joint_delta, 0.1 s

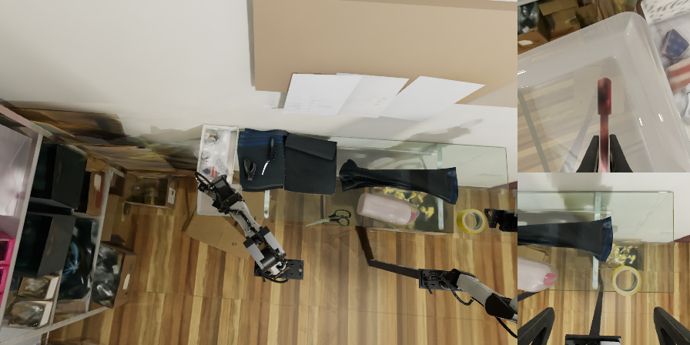R joints -13 76 98 -85 -7 -12, 268 -392 317, 47 2 -88, 2 -100 -1, 94. L joints 40 105 62 -24 -12 -29, 286 634 42, 16 41 -90, 94 -33 2, 10. Camera 124 442 1499, 19 2 -98, 7 -100 0

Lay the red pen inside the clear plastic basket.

L500521486533476488490
